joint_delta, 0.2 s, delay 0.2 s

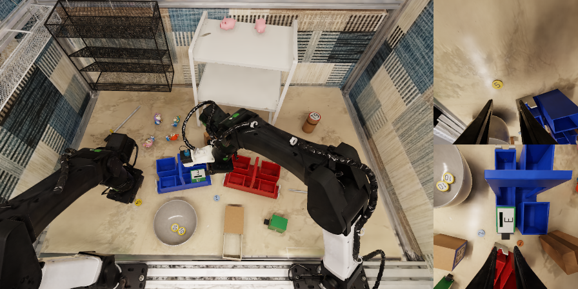R joints 42 118 97 -58 -16 -57, 301 23 97, -5 33 -94, 99 17 1, 28. L joints -9 82 48 -52 0 -83, 234 268 60, 5 -2 -100, 96 -26 5, 38. Camera -2 0 744, 52 1 -86, 0 -100 -1

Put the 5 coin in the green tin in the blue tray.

R501502498504497501501 L497503496481495498499
